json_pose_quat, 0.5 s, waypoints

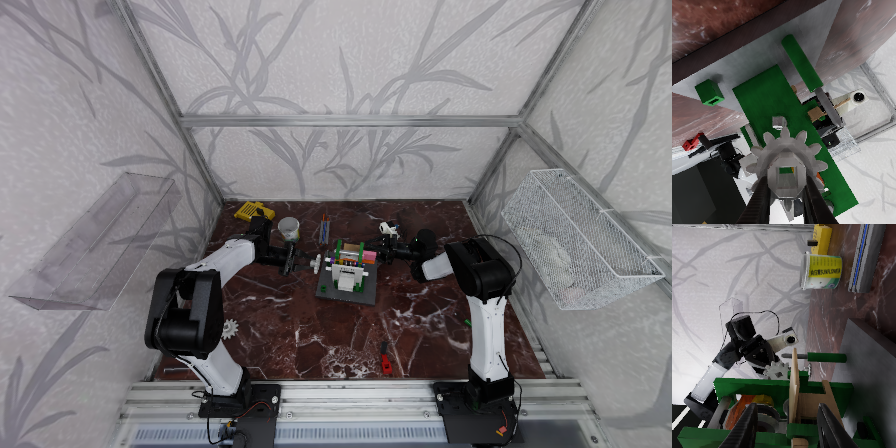R 416 -55 114, 14 99 1, 4 1 -100, 43. L 340 133 139, 8 -88 -48, 85 -19 49, 23. Camera -51 61 800, 64 -1 -77, -1 -100 0
{"right": {"position": [0.416, -0.055, 0.114], "rotation": [0.708, -0.702, 0.037, -0.064], "gripper": 0.043}, "left": {"position": [0.340, 0.133, 0.139], "rotation": [0.461, 0.739, 0.439, -0.220], "gripper": 0.023}}

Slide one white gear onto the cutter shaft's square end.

{"right": {"gripper": 0.044}, "left": {"position": [0.346, 0.128, 0.150], "rotation": [0.484, 0.734, 0.425, -0.215], "gripper": 0.012}}
